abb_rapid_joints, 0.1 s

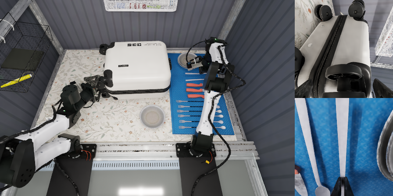R joints -13 145 133 -75 0 -103, 490 -417 38, 6 0 -100, 100 0 6, 6. L joints -13 56 14 28 12 -87, 310 196 165, 88 -42 -23, 20 -11 97, 93. Camera -179 -47 827, 52 -1 -86, -1 -100 1
T_ROB_R: MoveAbsJ [-12.7,144.7,133.1,-75.0,-0.4,-102.9], vmax, fine, tool0;
T_ROB_R: g_MoveTo 5.9;
T_ROB_L: MoveAbsJ [-13.1,56.0,14.4,27.6,12.1,-86.5], vmax, fine, tool0;
T_ROB_L: g_MoveTo 92.6;

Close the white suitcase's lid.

T_ROB_R: MoveAbsJ [-13.0,145.4,131.0,-72.3,-0.2,-102.0], vmax, fine, tool0;
T_ROB_R: g_MoveTo 0.0;
T_ROB_L: MoveAbsJ [-13.0,56.0,14.4,27.6,12.2,-86.5], vmax, fine, tool0;
T_ROB_L: g_MoveTo 93.2;
